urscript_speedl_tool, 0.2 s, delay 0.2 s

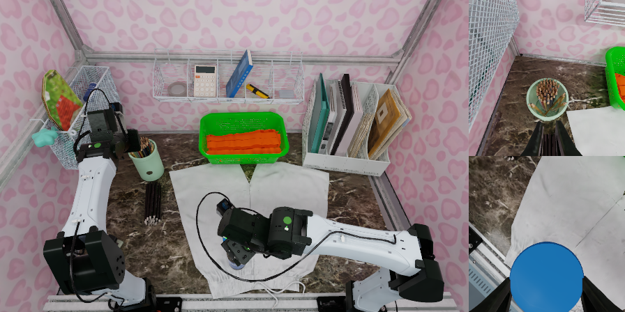R 5 666 263, -33 87 36, 72 -1 69, 69. L -346 590 571, -12 60 79, 99 0 15, 15. Camera 876, -1 77 64, 100 1 0

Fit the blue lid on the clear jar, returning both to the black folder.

speedl(in_tool([-0.062, 0.014, 0.032, -0.09, -0.25, -0.06]), a=5) # right
rq_move(176) # right
speedl(in_tool([0.000, 0.000, 0.000, 0.00, 0.00, 0.00]), a=5) # left
rq_move(215) # left
